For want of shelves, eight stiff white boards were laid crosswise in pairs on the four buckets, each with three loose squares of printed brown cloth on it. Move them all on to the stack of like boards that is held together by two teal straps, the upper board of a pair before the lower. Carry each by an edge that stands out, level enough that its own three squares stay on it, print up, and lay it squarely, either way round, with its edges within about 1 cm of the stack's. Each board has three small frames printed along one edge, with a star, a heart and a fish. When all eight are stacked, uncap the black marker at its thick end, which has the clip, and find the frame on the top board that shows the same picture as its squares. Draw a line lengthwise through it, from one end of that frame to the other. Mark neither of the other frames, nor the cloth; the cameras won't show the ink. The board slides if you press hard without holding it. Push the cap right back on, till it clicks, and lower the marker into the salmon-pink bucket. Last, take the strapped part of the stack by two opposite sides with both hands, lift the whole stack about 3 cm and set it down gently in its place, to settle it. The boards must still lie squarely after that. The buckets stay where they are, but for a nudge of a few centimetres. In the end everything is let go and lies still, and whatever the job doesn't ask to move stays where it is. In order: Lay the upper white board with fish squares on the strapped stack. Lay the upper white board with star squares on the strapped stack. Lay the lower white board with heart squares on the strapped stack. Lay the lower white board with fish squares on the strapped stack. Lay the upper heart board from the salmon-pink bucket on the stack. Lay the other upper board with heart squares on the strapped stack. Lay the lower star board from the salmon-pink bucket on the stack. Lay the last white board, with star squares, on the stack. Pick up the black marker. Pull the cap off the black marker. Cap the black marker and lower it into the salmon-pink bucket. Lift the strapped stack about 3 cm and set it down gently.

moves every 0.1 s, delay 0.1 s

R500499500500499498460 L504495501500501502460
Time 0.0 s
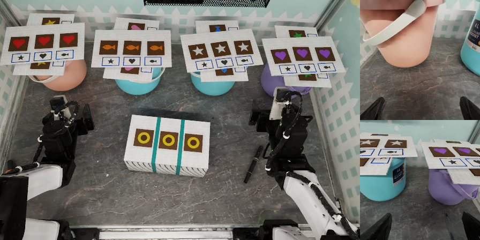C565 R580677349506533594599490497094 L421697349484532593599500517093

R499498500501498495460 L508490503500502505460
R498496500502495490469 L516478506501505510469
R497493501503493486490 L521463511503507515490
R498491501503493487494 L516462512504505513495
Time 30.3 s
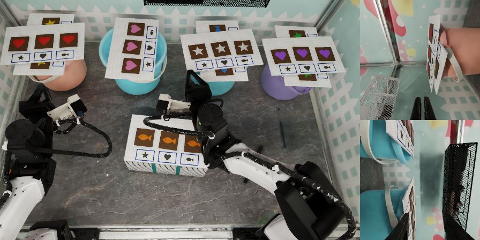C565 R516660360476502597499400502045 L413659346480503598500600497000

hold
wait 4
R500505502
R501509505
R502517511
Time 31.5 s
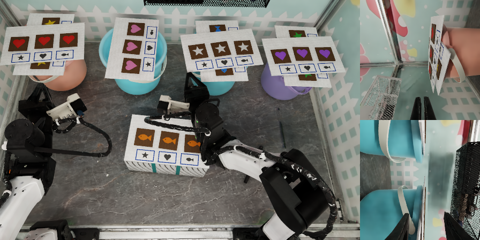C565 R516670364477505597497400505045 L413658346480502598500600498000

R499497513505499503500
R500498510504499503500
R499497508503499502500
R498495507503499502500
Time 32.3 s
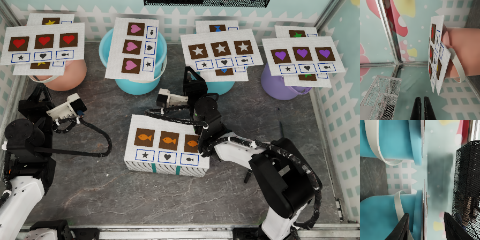C565 R515671371476501597499400501045 L413658346480502598500600498000

R500499506
R500499505
R500499503
hold
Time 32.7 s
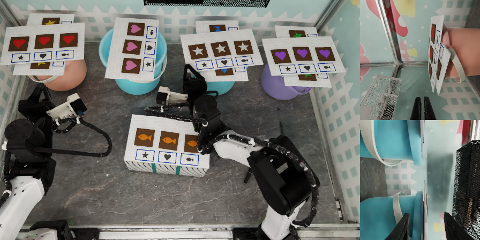C565 R515671372476501597500400501045 L413658346480502598500600498000

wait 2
R501499502
R501499504
R501498504
R500498502
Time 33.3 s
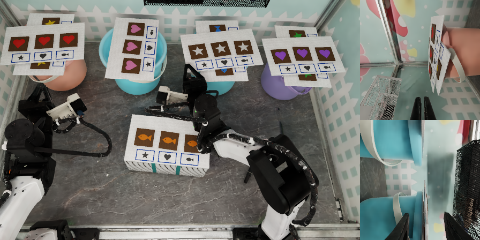C565 R515671373476501597500400501045 L413658346480502598500600498000

hold
hold
hold
R500499500500500500460
R500499500500500500460
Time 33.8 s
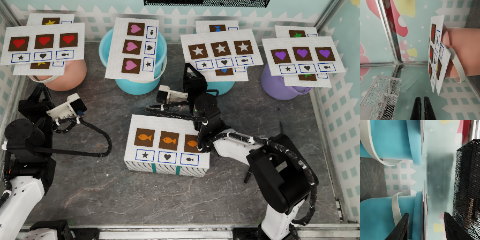C565 R515671374476501597500400501035 L413658346480502598500600498000

R500499500500500500477
hold
hold
hold
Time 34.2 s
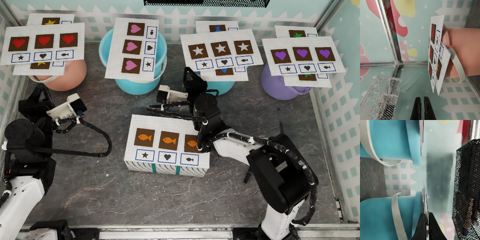C565 R515671374476500597500400500003 L413658346480502598500600498000

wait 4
R500494500
R500489500 L501500500
R499477499501500501499
R498466497
R492456488502501502499
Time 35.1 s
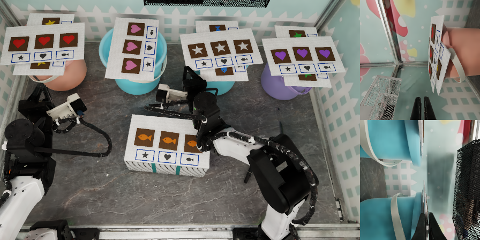C565 R515670374476502597499400502003 L413658346480502598500600498000

R486451481503502502499
R478461472502503502499
R473476466501503501499
R479488469499505500499
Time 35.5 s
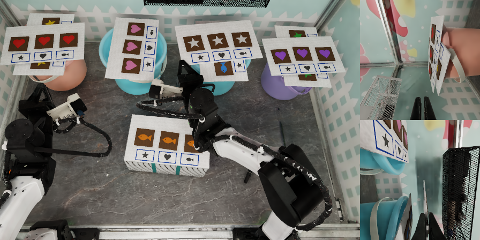C565 R510658371475498597502400498003 L413658346480502598500600498000

R483493469499506500499
R486492468500508500499
R484490465501508501499
R483490462501508501499
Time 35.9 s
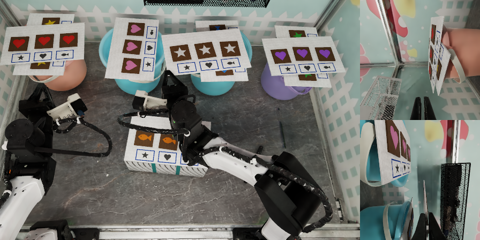C565 R499658359476500597501400500003 L413658346480502598500600498000

R485491461500508501499
R487491462500508501499
R488490462500508502499
R489488462501508502499
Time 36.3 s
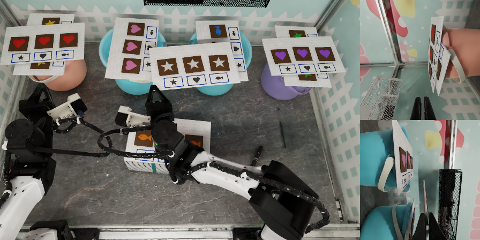C565 R490658347478500598500400500003 L413658346480502598500600498000

R489488462501509502499
R489490461501509502499
R489494461500509502499
R490500463499508501499
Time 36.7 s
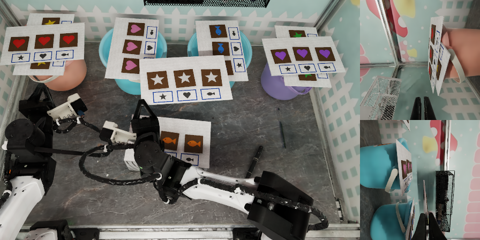C565 R483656335481499598502400499003 L413659346480502598500600498000

R490509464499508499499
R490518464498508498499
R491521465498508497499
R492523466499507498499
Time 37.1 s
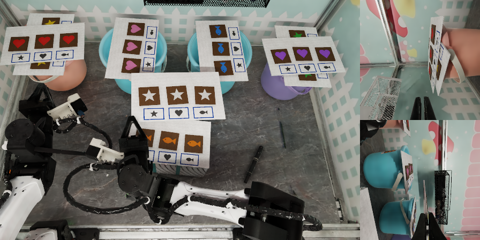C565 R478656323484499599504400499003 L413659346480502598500600498000

R494524467499507498499
R495525470500507499499
R498518478500506500499
R500514482500506500499
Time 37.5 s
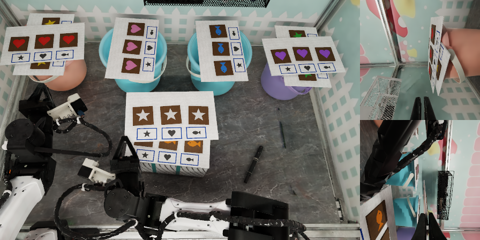C565 R473665311487500599501400500003 L413659346480502598500600498000

R501510485500506501499
R500510485500505500499
R500513485500504498499
R501514487500504497499
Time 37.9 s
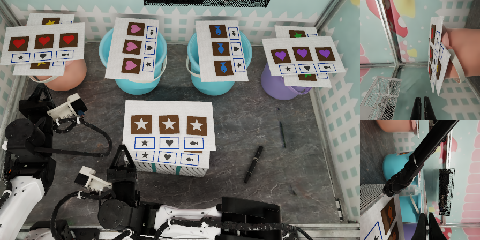C565 R472667307489500599503400500003 L413659346480502598500600498000

R501512490500503497499
R501511491500503497499
R501510490500503497499
R501510490500503496499
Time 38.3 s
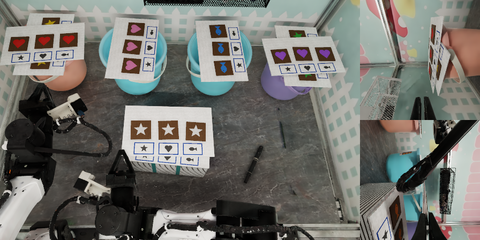C565 R471669304490500600503400501003 L413659346480502598500600498000

R500510489500503496499
R502509492500503496499
R502508494500502496499
R503507496500502496499
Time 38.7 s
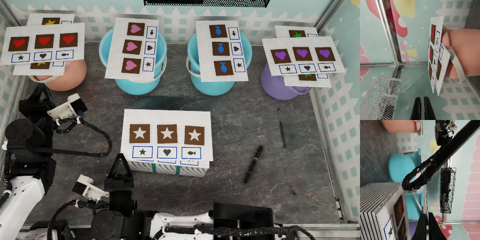C565 R470670302491500600503400501003 L413659346480502598500600498000

R503506496501502496499
R503505496501502496499
R503505497501502496499
R503505497500502496499
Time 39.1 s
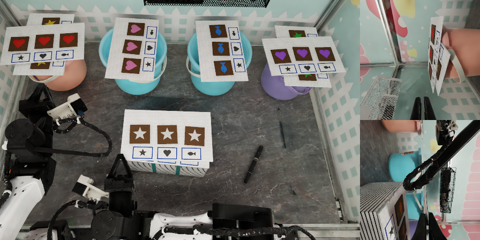C565 R470671302491500600503400500003 L413659346480502598500600498000

R503504498500501497499
R503503499
R502502500
R501502500
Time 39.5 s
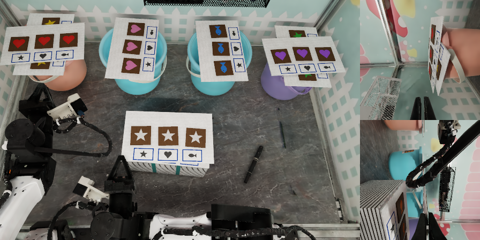C565 R471672301493500600501400500003 L413659346480502598500600498000

R501502500
R501502500
R501502500
hold
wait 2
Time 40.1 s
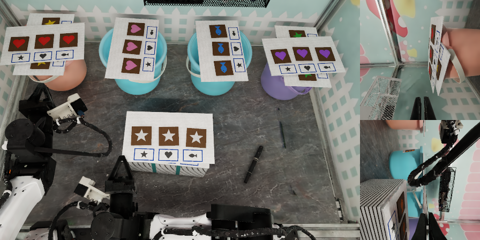C565 R471672301493500600499400500003 L413659346480502598500600498000

hold
R499511501
R499520502
R498522502
R498522503500499502499
R498517503500498504499
R497514503500498505499
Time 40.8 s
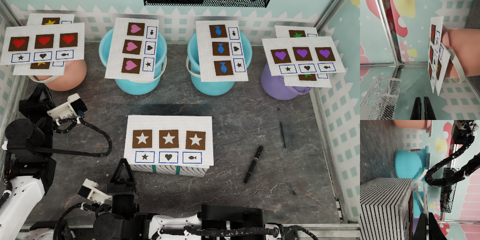C565 R471679301493501600496400500003 L413659346480502598500600498000

R496512504500498504499
R496510504500498503499
R497509504
R497509504
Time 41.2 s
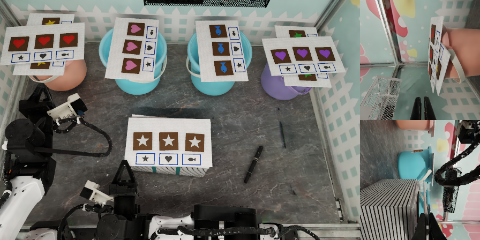C565 R471683301492500600499400500003 L413659346480502598500600498000

R497509504
R497509504
R498506503
R498504503
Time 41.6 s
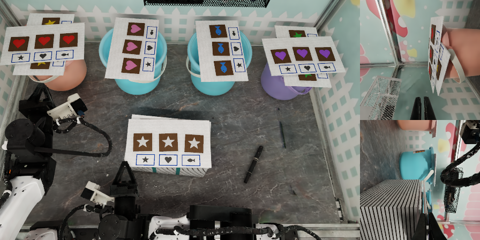C565 R471686301491500600500400500003 L413659346480502598500600498000

R498502503
R498502504
R498502504
R498502504
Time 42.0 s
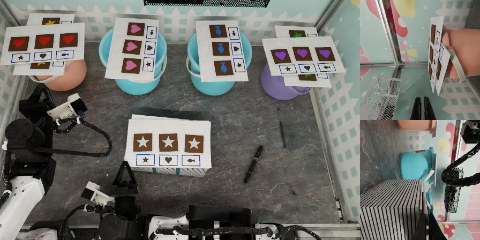C565 R471686301491500600500400500003 L413659346480502598500600498000

R498502502
R498501501
R498501501
hold
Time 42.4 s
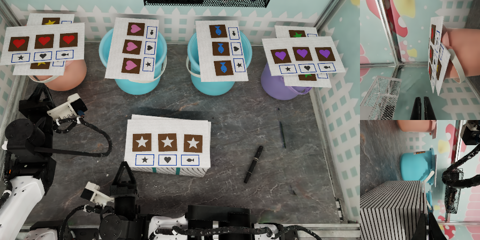C565 R471686301490500600500400500003 L413658346480502598500600498000

hold
R500500501500500500519
R500500501500500500519
R500500501500500500514
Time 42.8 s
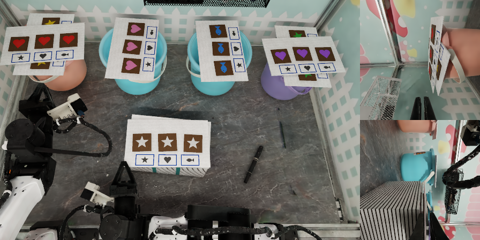C565 R470687301490500599500400500006 L413658346480502598500600498000

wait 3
R500498491
R499499482
R499499478
R499498475
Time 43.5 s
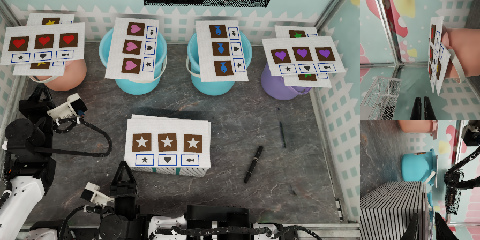C565 R470688300489501599500400501020 L413658346480502598500600498000

R500496478500501501500
R501493486
R502491493498502526500
R502488496496502551500
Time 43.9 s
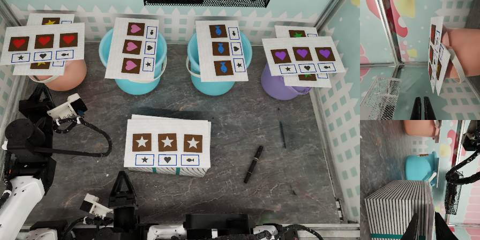C565 R470690294488501599499400501020 L413658346480502598500600498000

R502486497494502571500
R502486497493503581500
R502487497493503586500
R502487496493502588500
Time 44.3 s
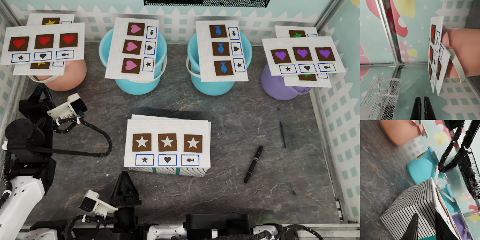C565 R470690294488501599554416508020 L413658346480502598500600498000

R503486500495503568500
R504486503497504547500
R506489505498504529500
R507489507499505520500
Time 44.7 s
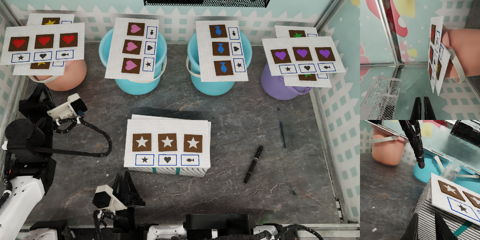C565 R470690294488501599590459511020 L413658346480502598500600498000

R506487508500505515500
R506486509500505512500
R505485506501504509500
R503485502501503507500
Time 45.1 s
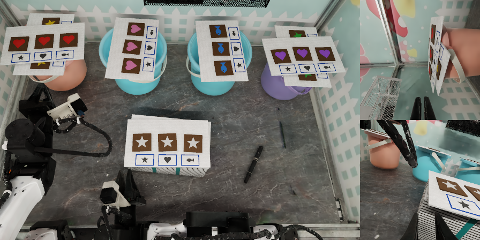C565 R471690297490501600596473510020 L413658346480502598500600498000

R502485500501503505500
R503487500501503504500
R503487500501503503500
R503487500501503503500
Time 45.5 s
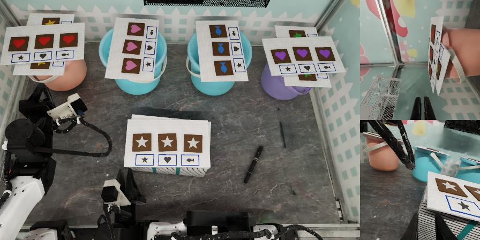C565 R471690297491501600596475509020 L413658346480502598500600498000

R502488500501502503500
R501489500500501503500
R500491500
R500494500
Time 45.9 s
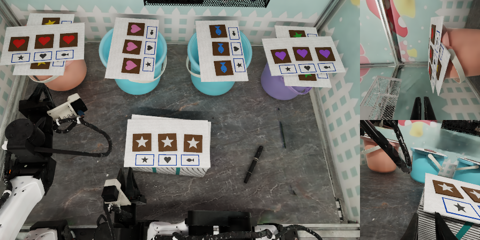C565 R472688297493500600597477507020 L413658346480502598500600498000

hold
R500503500
R500504500
R500503500
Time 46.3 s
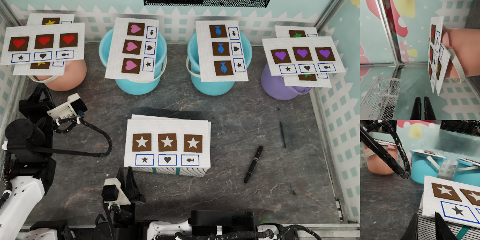C565 R472686297493500600597479507020 L413658346480502598500600498000

R500503500
R500502500
R500502500
R500502500
R500502500
R500502500
R500502500
R500502500
R500502500
R500502500
R500502500
R500502500500500499480
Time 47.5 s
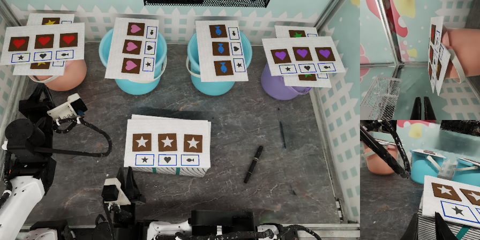C565 R472686297493500600597479507020 L413658346480502598500600498000

R500502500500500499480
R500502500500500499493
hold
hold
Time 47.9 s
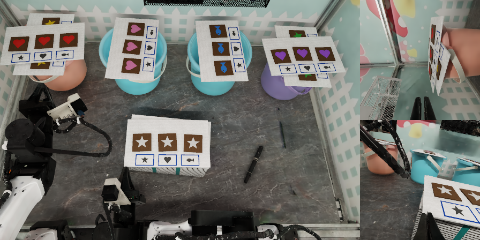C565 R472686297493500600597478507000 L413658346480502598500600498000

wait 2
R501502502
R502502505500501499500
R503502507500502499500
R504501509
R502501507
R502501506500502500500
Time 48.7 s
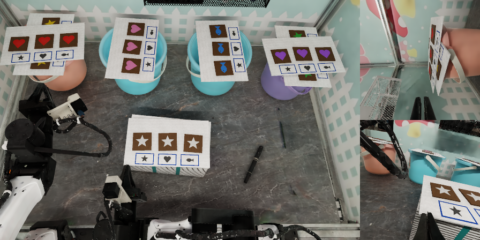C565 R473686299495500600597478505000 L413658346480502598500600498000

R502501506
R502501506500502501500
R502500505
R500501503
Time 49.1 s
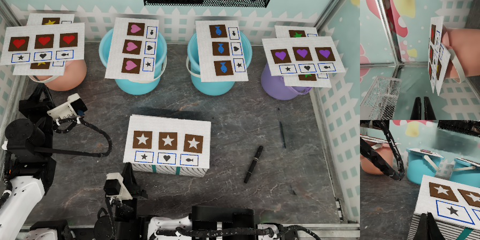C565 R474687301496500600597477504000 L413658346480502598500600498000

R500500501
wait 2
R500500503
R501500506500502500500
R501500505
R500500503
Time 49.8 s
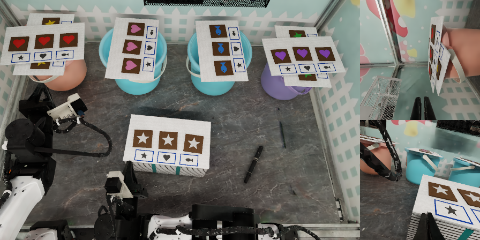C565 R474687302497500600597477503000 L413658346480502598500600498000

hold
R498498500
R498498500
R498498500
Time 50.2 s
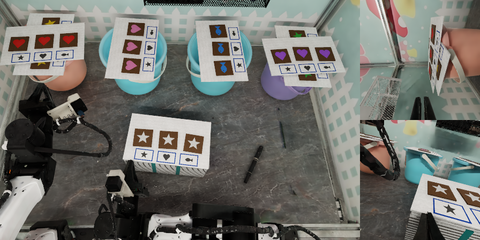C565 R475687303498501600597476502000 L413658346480502598500600498000

R498498500
R498499500
hold
hold
